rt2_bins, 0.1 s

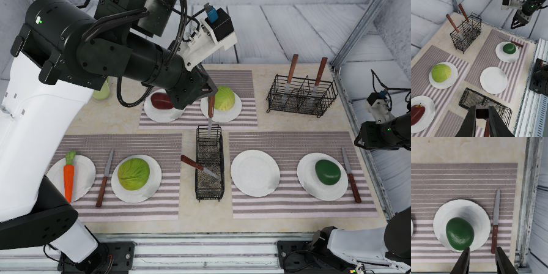R 275 -442 165, 23 -1 -97, -2 -100 1, 29. L 282 -8 390, 28 -66 -70, -90 -43 4, 16. Camera 1 4 712, 47 -1 -88, -1 -100 0

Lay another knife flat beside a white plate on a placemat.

0 138 133 131 127 124 128 174 136 130 128 124 126 137 224
